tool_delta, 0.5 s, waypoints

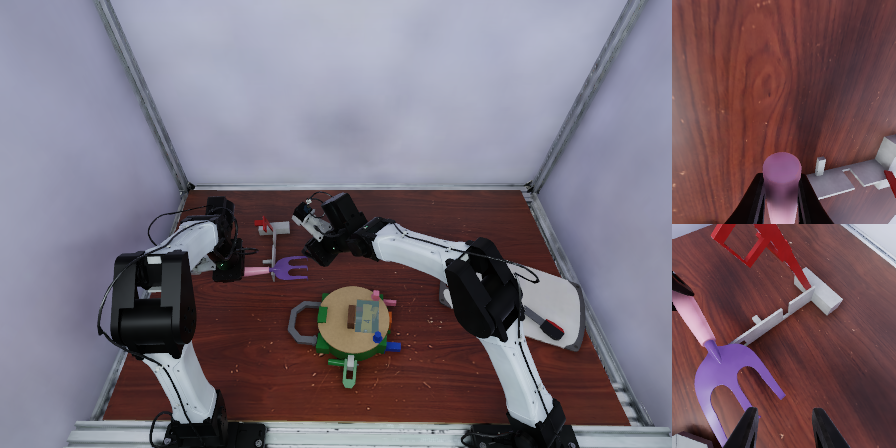R -77 747 575, -61 69 39, 55 2 83, 35. L -266 794 535, 0 97 25, -8 -25 97, 24. Camera 862, -1 75 66, 100 2 0

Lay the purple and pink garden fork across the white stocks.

R523503498502510496499 L498503500500498501476
